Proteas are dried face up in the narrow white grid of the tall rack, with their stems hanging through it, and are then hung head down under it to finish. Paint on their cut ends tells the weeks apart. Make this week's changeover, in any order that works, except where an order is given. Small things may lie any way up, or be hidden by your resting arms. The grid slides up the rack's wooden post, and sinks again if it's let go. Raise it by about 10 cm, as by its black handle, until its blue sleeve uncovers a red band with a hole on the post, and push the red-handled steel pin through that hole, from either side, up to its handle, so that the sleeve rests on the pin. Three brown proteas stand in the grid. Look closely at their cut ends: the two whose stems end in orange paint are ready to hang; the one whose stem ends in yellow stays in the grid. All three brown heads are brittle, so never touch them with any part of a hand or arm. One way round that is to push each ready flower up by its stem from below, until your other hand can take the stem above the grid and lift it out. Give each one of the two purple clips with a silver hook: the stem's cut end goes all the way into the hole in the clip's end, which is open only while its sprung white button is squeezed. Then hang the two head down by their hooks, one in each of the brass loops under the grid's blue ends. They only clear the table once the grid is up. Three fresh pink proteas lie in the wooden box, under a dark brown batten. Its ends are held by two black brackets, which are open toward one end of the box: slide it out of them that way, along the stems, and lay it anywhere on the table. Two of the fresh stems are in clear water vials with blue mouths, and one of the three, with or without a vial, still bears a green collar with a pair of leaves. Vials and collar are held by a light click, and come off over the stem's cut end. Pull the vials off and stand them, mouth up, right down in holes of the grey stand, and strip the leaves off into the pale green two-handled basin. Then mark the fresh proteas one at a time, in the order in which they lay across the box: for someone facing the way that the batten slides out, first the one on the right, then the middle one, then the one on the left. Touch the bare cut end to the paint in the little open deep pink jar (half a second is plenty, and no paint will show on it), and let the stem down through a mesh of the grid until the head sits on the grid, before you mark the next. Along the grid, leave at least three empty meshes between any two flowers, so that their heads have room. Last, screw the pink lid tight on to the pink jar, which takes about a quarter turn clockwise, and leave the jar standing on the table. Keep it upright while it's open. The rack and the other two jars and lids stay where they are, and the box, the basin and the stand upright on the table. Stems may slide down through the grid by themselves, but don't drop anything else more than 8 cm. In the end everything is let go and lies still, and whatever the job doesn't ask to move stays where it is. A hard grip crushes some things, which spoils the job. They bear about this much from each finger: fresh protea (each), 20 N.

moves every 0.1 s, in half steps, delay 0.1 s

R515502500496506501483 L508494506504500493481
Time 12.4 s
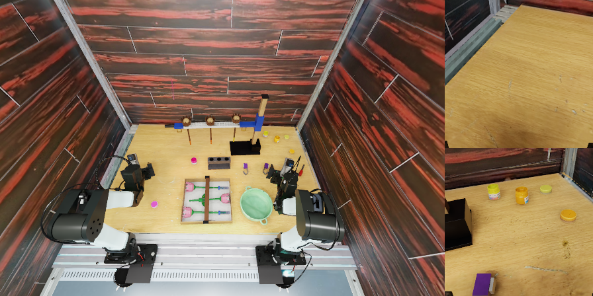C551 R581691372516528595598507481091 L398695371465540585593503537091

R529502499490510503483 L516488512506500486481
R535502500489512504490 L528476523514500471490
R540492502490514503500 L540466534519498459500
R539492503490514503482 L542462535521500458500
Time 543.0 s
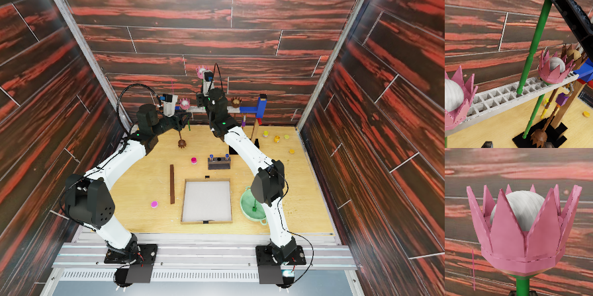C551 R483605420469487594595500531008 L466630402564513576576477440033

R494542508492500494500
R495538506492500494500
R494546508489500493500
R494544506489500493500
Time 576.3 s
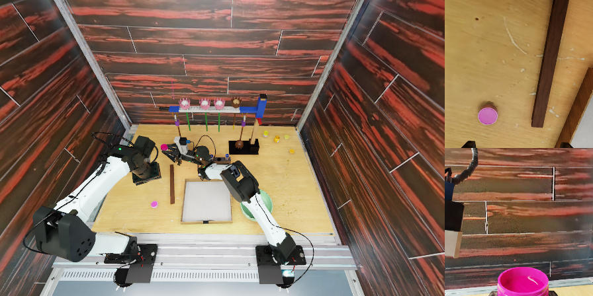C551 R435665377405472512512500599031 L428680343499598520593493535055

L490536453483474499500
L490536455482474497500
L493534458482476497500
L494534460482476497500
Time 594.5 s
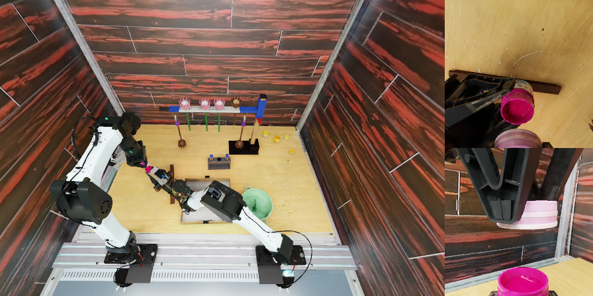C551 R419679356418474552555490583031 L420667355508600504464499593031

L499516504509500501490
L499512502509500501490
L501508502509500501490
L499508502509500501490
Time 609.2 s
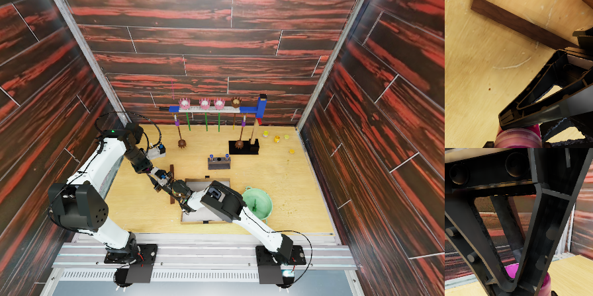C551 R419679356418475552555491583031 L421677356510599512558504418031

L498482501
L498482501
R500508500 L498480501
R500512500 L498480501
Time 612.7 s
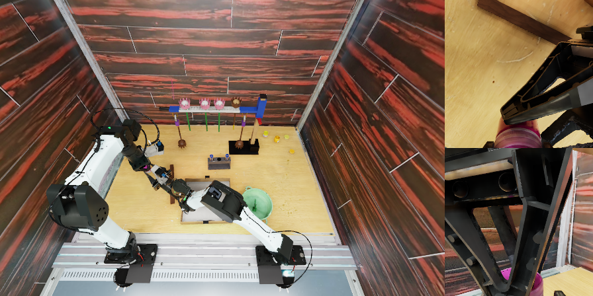C551 R420673356420468551556493583045 L419673356508599512559505420031

R494524502498500492510 L508500500
R492530502497500490500 L508500500
R506532494496500489500 L508500500
R521534485496500487500 L508500500
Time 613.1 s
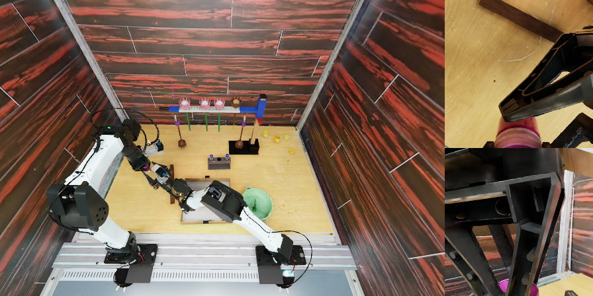C551 R420671355421465551556494583054 L419673356508599512559505420031

R543532470495500485500 L508500500
R557528460495500485500 L508500500
R564510455498500486500 L508500498
R562500456498500488500 L506500498
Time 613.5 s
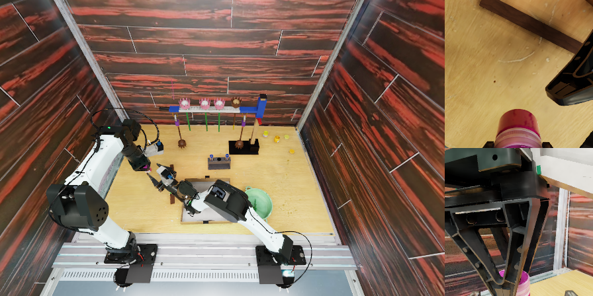C551 R430668351421466552556495582054 L419673356508599512559505420031

R543506464498500488500 L506500498
R539506463498500486500 L506500498
R538512461497498482500 L506500498
R533522465495498478500 L504500499
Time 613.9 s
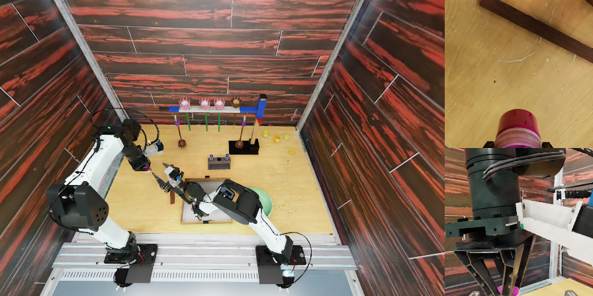C551 R439660346422464551557495582054 L419673356508599512559505420031

R531514465496498480500 L504500499
R531514465496500480500 L506500498
R524530470494500479500 L506502498
R515538474493500477500 L506504498
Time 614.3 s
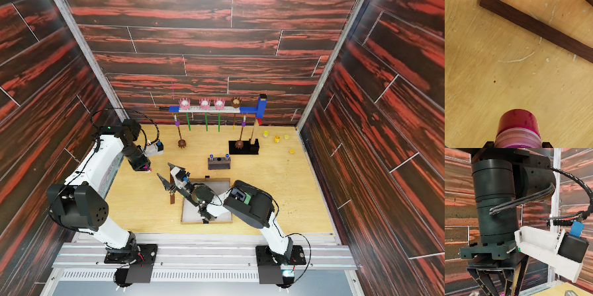C551 R447651341423461551557496582054 L419673356508599512559505420031

R500554487495500476500 L504524499496502501490
R489570493494498473500 L506544498493502504490
R484576496494498473500 L503556497491502505490
R484576496494498473500 L503558497491502505490
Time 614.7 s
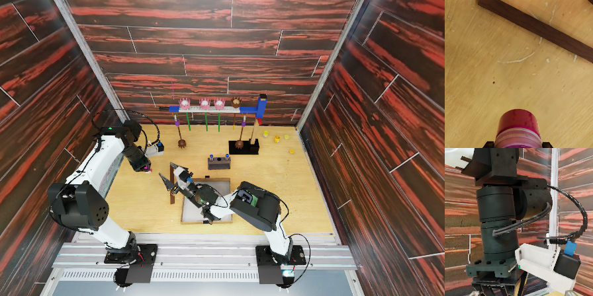C551 R449648340424460551557497582054 L420677356508599510559503419031

R484578496494498473500 L500552500494502506490
R482576497494498473500 L501548502496500507490
R482576497494498473500 L500546500496500507490
R482576497494498473500 L501546498494500508490
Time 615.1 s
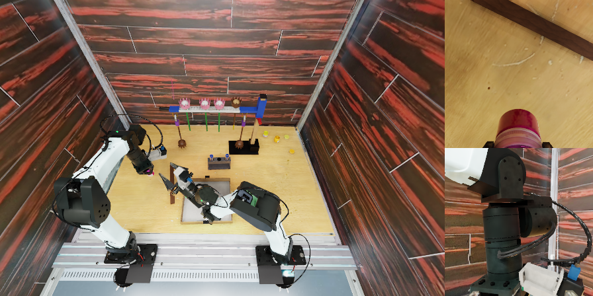C551 R449648339424460551557497582054 L420684356506600507558503419031

R482576497494498473500 L499548498494500508490
R482576497494498473500 L499552498492500509490
R484570496494498475500 L499550496492500509490
R485558498495498478500 L499546496494500506490
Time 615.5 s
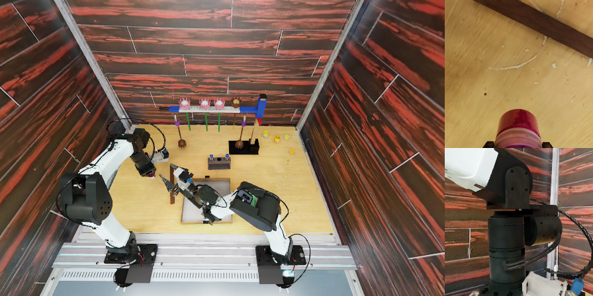C551 R449652340422465552557495582054 L420690357503600504558502418031

R487544498495498485500 L499550496494500506490
R489536497496498489500 L501556496494498506490
R491532499497498490500 L500564494495498506490
R491530497498498492500 L500564494497500505490
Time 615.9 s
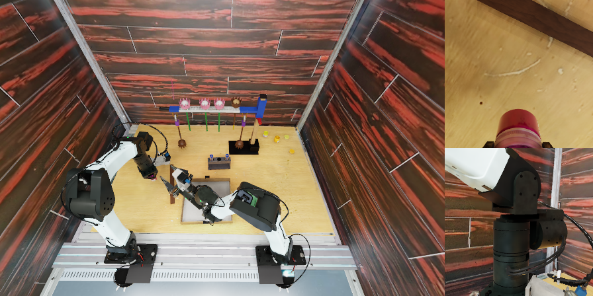C551 R448654340421467552557494582055 L420697357502600502558500418031

R491530499498498492500 L501554496
R491530499498498492500 L500538500
R491530499498498492500 L502532499
R491530499498498492500 L501530496
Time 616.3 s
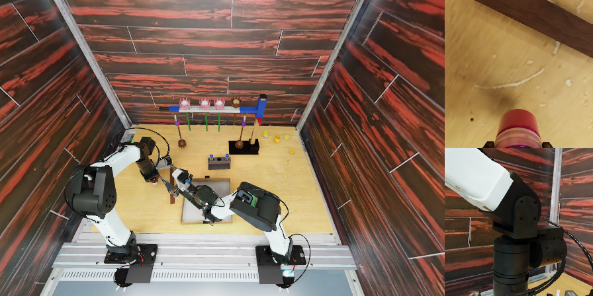C551 R448654339421467552557494582055 L419703357501600502558501418031

R491530499498498492500 L501532491
R493528498498498492500 L501532489
R493520498498498494500 L501524491
R497510497 L501524491
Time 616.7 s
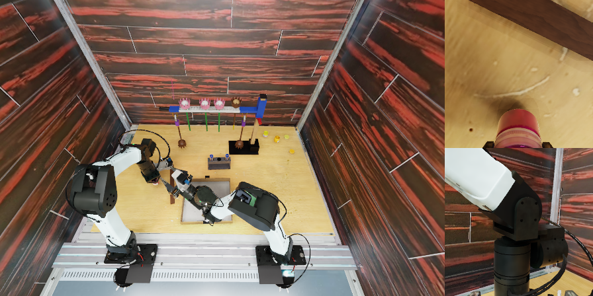C551 R448657340420470552556493582055 L419707358501600503558502418031

R497506497 L501524489
R497504497 L500526487
R498506499 L500522487495500504490
R498504499 L500516487
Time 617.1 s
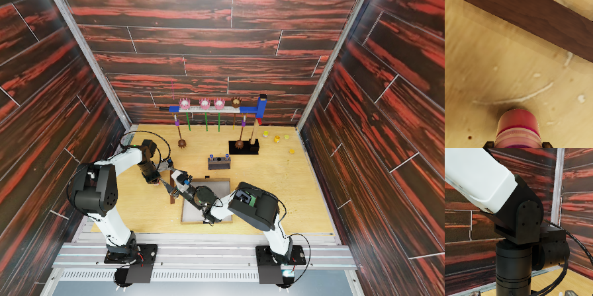C551 R447657339420470552556493582055 L420709358501600503558502418031

R498504499 L500512487
R498504501 L500512487
R498504499 L500512487
R498504501 L500512487
R498504501 L500512485
R498504501 L500512485
R498504499 L500512485
R498504499 L500512487
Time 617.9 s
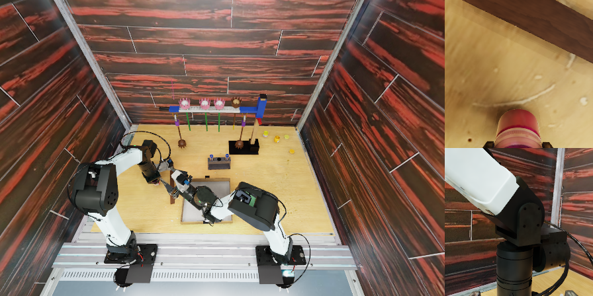C551 R447657339420470552556493583055 L419709358500600503558502418031

R498504501 L500512487
R498504501 L500512487
R500504500 L500512487
L500510487
L500512487
L500512487
L500512487
L500512487
L500510487
L502510485
L502508485
L502508485
L502508485
L502508485
L502508485
L502508485
L502508485
L502508485
L502508485
L502508485
L500506487
L501504489
L501502491498500499514
L500500494498500499509
